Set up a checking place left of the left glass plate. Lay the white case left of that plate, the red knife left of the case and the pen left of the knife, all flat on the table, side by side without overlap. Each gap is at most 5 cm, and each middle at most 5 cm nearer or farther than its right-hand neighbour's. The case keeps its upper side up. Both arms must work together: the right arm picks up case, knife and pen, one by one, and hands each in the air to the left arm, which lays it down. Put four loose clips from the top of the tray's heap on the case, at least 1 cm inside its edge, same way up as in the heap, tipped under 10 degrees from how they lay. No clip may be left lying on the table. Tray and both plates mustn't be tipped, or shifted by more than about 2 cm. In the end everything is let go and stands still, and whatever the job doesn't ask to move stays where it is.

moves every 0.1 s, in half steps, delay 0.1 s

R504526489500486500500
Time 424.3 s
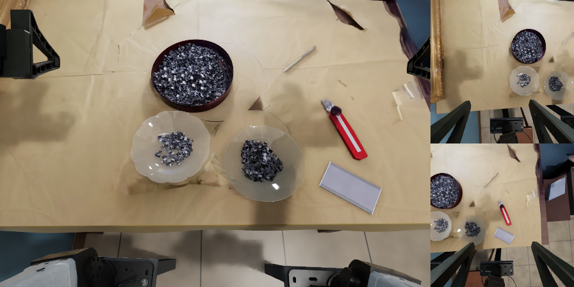C566 R570563308504588547600498496092 L432563310505589544600496498092

R509554476503470499500
R505544476504470499500
R499538474509462499500
R499542474513454500500
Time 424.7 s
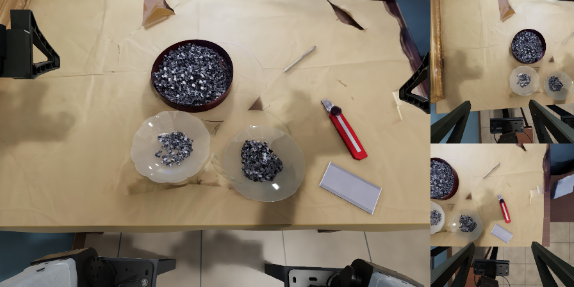C566 R572572304499589546600498507092 L432563310505589544600496498092

R497536478508462501500
R495538479510456502500
R497544480515452501500
R496536482513460500500
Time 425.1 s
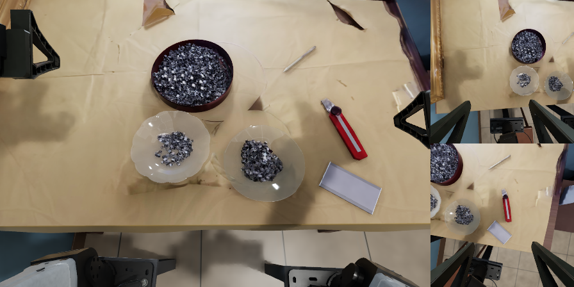C566 R574583299489589544597500524092 L432563310505589544600496498092

R494538481513456500500
R499544480515452501500
R498534482513462500500
R497538484515456499500
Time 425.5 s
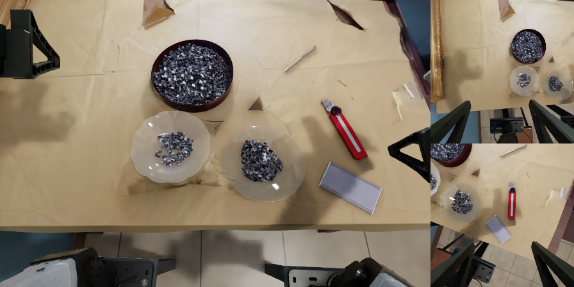C566 R574591294481589542592501539092 L432563310505589544600496498092

R500548483515454501500
R501540485512462502500
R501546485514458503500
R504552482515454501500
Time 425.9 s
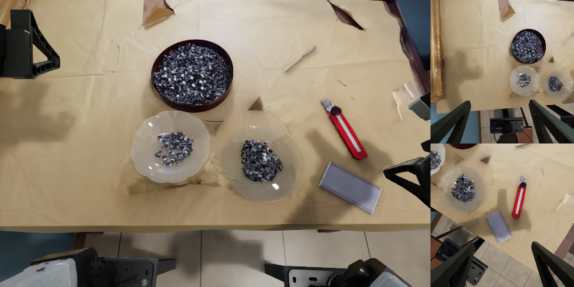C566 R575599290473588540583501555092 L432563310505589544600496498092

R501544485512462502500
R503544486512460502500
R506542485515460501500
R506546485512464502500
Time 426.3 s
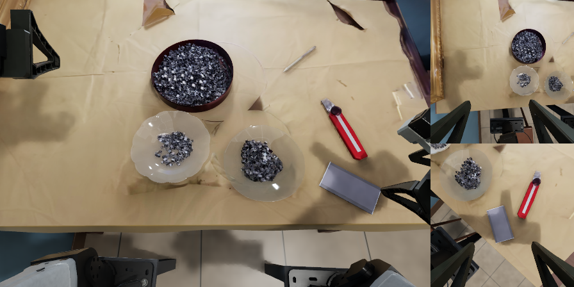C566 R575607286464586535572502570092 L432563310505589544600496498092

R502540490512468502500
R501534496512474502500
R501528498510478502500
R500524500508482501500
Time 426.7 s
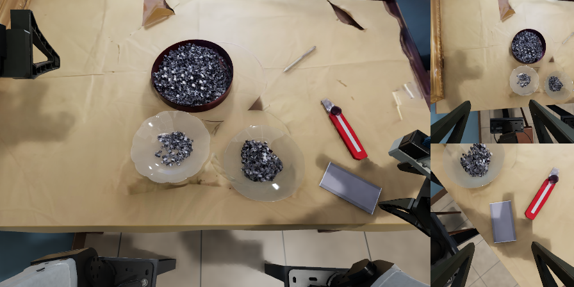C566 R576615283457585531559501581092 L432563310505589544600496498092

R499518502508486503500
R500516500506490502500
R500516500506492502500
R500516500506492502500
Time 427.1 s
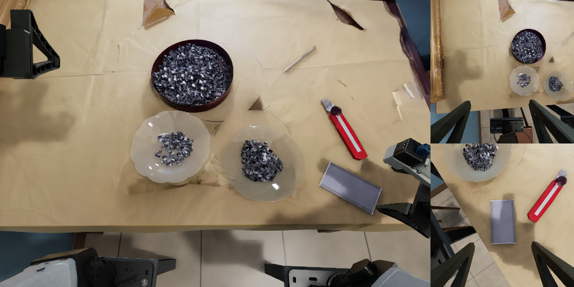C566 R576618282456585530553498585092 L432563310505589544600496498092

R501518498503492503500
R500512500503496503500
R500506500
hold
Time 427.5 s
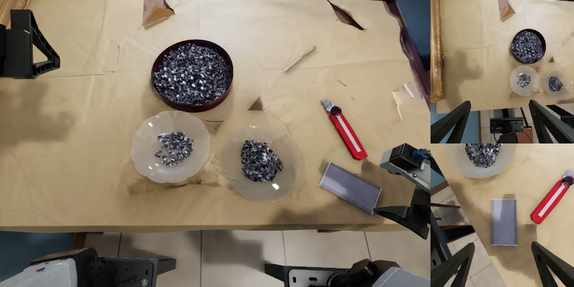C566 R576621282454584528550498586092 L432563310505589544600496498092

hold
hold
R501524503
R501542503
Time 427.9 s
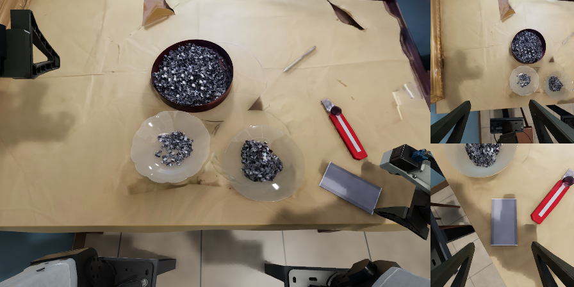C566 R576621282454584529550498586092 L432563310505589544600496498092

R497538501
R496532501
R499528504
R496526501
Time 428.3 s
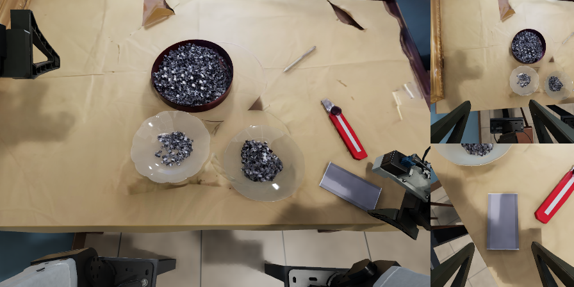C566 R577629282455584529550497586092 L432563310505589544600496498092

R496520501
R497516501
R497516503
R497516503
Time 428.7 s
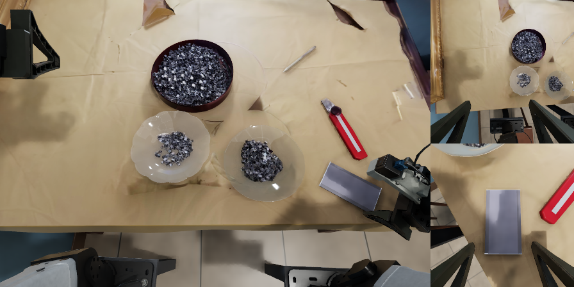C566 R576632282454584529550497586092 L432563310505589544600496498092

R497516501
R496516501
R496510501
R497504501
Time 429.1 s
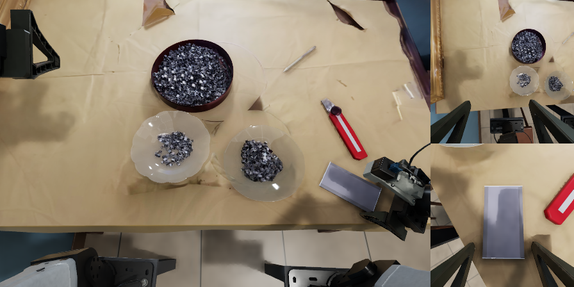C566 R576635282454584529550497586092 L432563310505589544600496498092

hold
hold
hold
hold
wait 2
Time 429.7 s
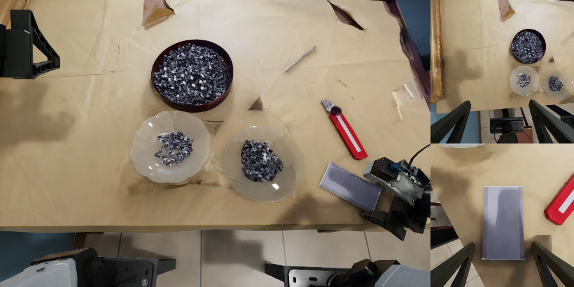C566 R576635282454584530551497586092 L432563310505589544600496498092

hold
R497500501500500500495
R498500499500500500495
R498500499500500500490
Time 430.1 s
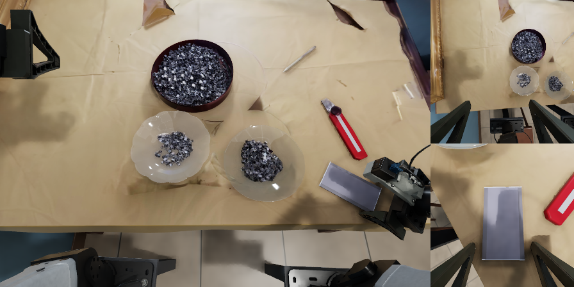C566 R576635282453583530551497586089 L432563310505589544600496498092

R498500499498500499490
R500500500498500499490
R503500499498500499490
R503500499499500497490
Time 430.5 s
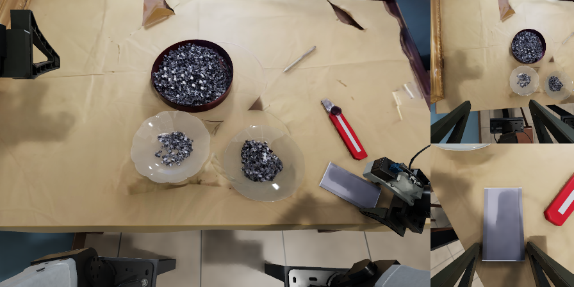C566 R576635282453583530551497586075 L432563310505589544600496498092

R503500499499500497490
R503502499499500497490
R503500499499500497490
R501500498498500499495
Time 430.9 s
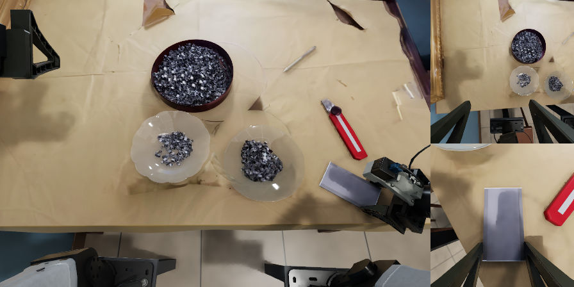C566 R576635282453583531551497586066 L432563310505589544600496498092

R501500498498500499495
R503472499499502497495 L515510506492494497500
R503440499501502498505 L527520512486486497500
R506414502504504495500 L536528518481480495500
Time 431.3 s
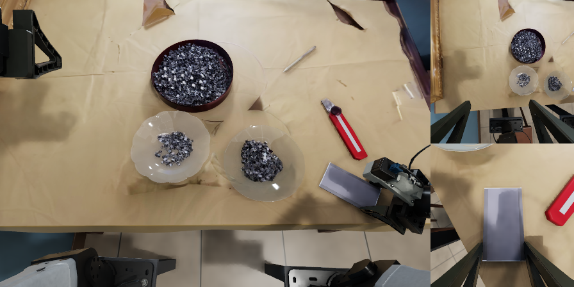C566 R575634281452583528551501586066 L434564311506590543600495498092

R521422523512504490500 L522516515488480498500
R510420538517506487500 L524514517489474496500
R484418537515506493500 L534514519485470494500
R481420535515506495500 L533514521485472494500
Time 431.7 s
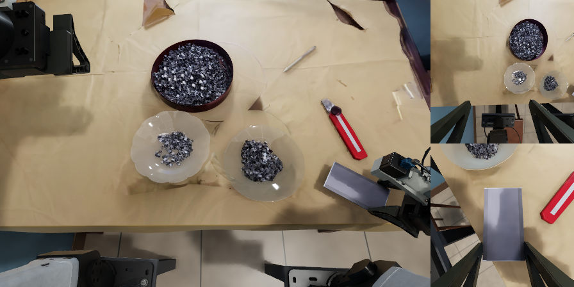C566 R574625280454585527552501586066 L440570312506595532599492506092

R466434547517508495500 L532516522487472495500
R448448555518510498500 L532512522489470496500
R427452559519512501500 L539510523488472493500
R413460551515516506500 L538514525486470493500
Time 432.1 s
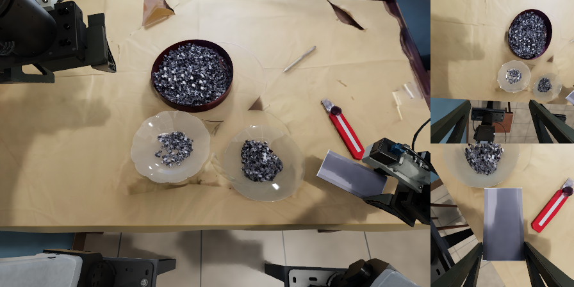C566 R568618285460586530551493586066 L446576315506598521598490518092

R407466545511518510500 L538516525486472491500
R408466543509518512500 L540516523487472489500
R432472528506518513500 L532508518493478491500
R435474525504518512500 L536508518493480489500
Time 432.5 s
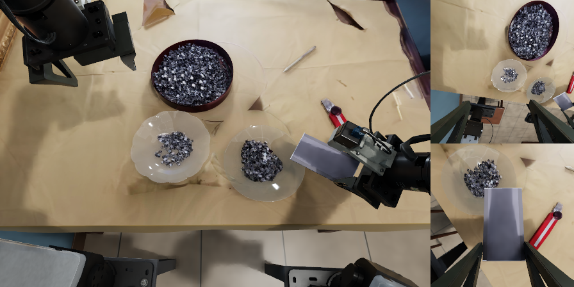C566 R555615292462585536552488585066 L451581317506599512594490531092

R431474530505516508500 L540508519491480488500
R417470535508514507500 L548514520487478484500
R438472524505516508500 L539512516490482488500
R440474523504518508500 L541512517490482486500
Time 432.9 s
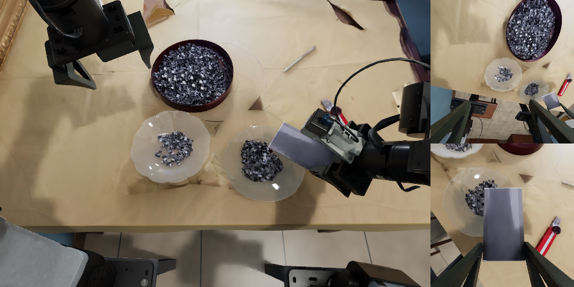C566 R544614297463584539554485583066 L456584319510599506591489541092

R436474530504516506500 L544510518490482486500
R420470537507514505500 L550514520489480483500
R443472528504514506500 L541512517490484486500
R445468535507516505500 L541510517490482486500
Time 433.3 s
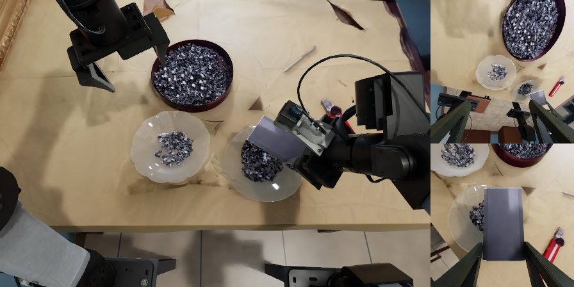C566 R532614299465585540557486581066 L462589321516599499586487550092

R436458547511516504500 L546510521491482484500
R420450556513514505500 L554516522490480481500
R442448549515514506500 L543512516491484484500
R440444553517514506500 L546512519493484485500
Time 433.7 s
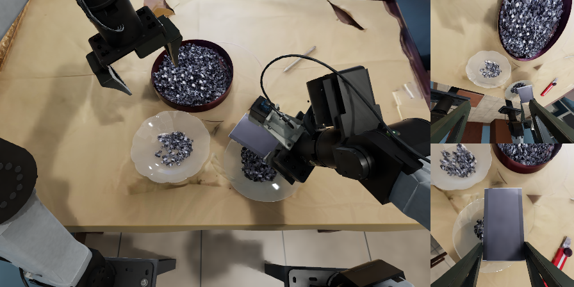C566 R522615303468586541560484579066 L468593323522597494580485558092

R431444554516514504500 L549512524494482483500
R417442559517512506500 L554516526492482480500
R434442552517512506500 L544512520491486484500
R444442548516512508500 L541508517493486485500
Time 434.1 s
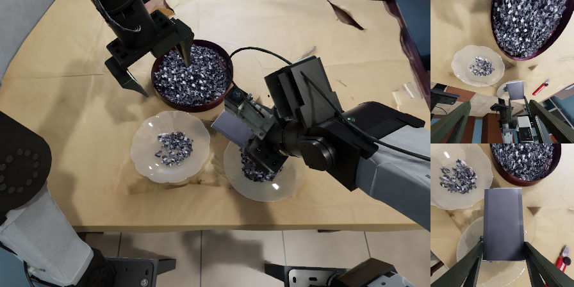C566 R513614307472586543561482577066 L472596325529595492575483564092

R449442545516510508500 L538504518497488486500
R447444545516508508500 L536504518497490486500
R451444542516506508500 L533506514496492488500
R456444537516506508500 L529504515498492489500
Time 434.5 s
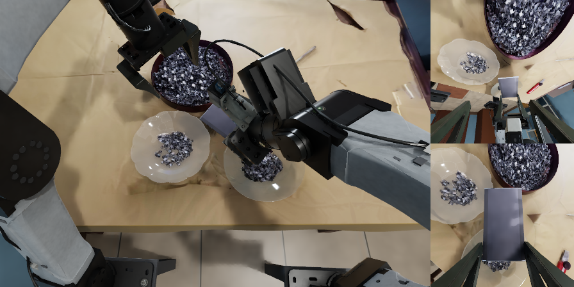C566 R507613310474586544563480575066 L476598326534593490570482569092

R462444535516506508500 L527500512499494491500
R462444535516504510500 L524500511499494491500
R462446533516504510500 L524502511498496493500
R462448533516502510500 L524504511498496493500
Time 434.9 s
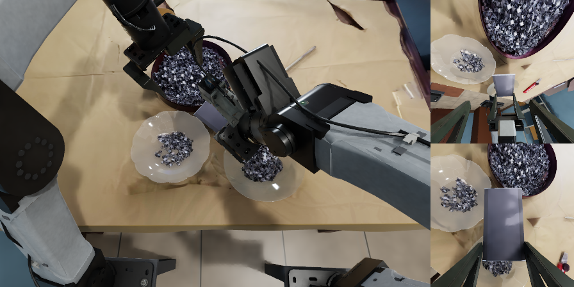C566 R504613312476585546564479574066 L478599327537592490567480571092

R461446530516502510500 L524506511498496493500
R467446531514502509500 L520502509498496493500
R471446528514502509500 L516500508
R476448525514502509500 L513500505
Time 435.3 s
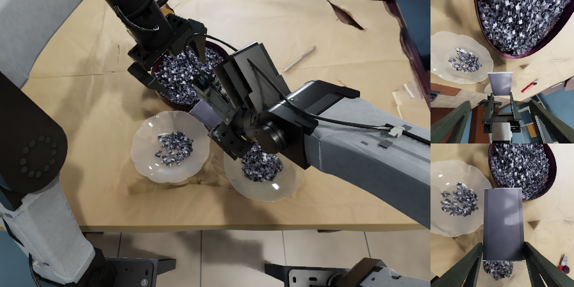C566 R502612313476585547565478573066 L480600328539591490565480573092

R479450522514502509500 L512500507
R479450522514500509500 L511498506
R477450521514500509500 L511498506
R480456518512500509500 L511498506
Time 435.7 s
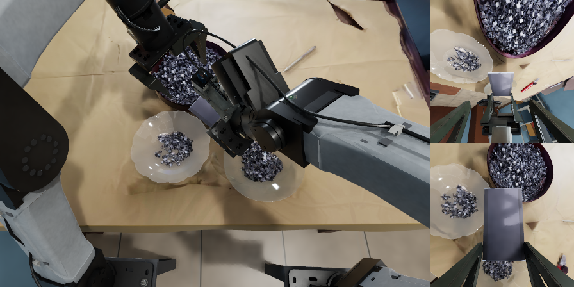C566 R501610314476584548565478572066 L480600328540591489565480574092

R488470510508500507500 L509496505
R496482505 L505496504
R499488502 L501498503
R499488502
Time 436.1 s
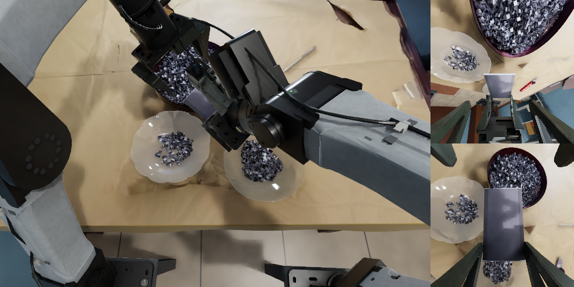C566 R499607316474582551566477572066 L482600329541591490565479574092

R499488502
R499490502
R499492502
hold
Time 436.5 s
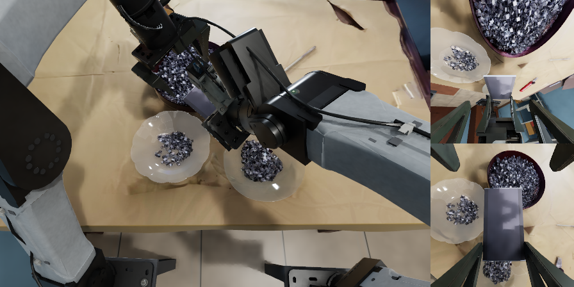C566 R499606316473581552566477571066 L482600329541591490564479573092

hold
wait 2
L507518498
L514534497
L516546487
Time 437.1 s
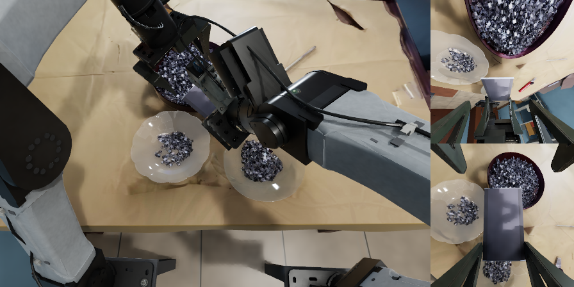C566 R499606316473581552566477571066 L483601330542591492564477573092

L509532480492500504500
L504524482
L503522486
L504526484
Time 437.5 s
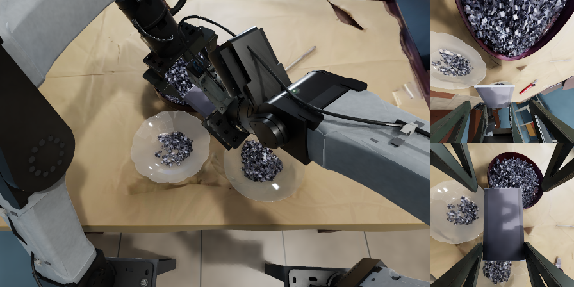C566 R499606316473581552566477571066 L485606330542591491565477573092

L504522484
L504522484
L502520484
L502520484
